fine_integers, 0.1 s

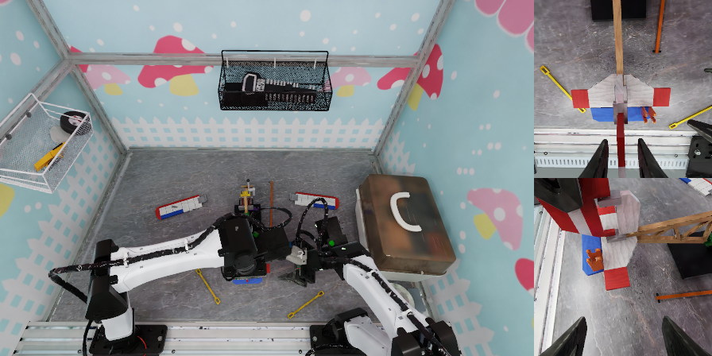R 171 -130 112, 8 77 -64, 99 -12 -2, 69. L 144 -27 169, 20 1 -98, 5 -100 0, 27. Camera -117 -75 883, 63 -1 -78, 0 -100 1
17121,-12999,11208,-18118,-15967,-8375,6869,14365,-2675,16941,-31206,-781,-3184,2736

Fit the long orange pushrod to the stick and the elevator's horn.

18884,-13376,10681,-19553,-15364,-8043,2926,14162,-2471,18955,-31205,-670,-3175,2754
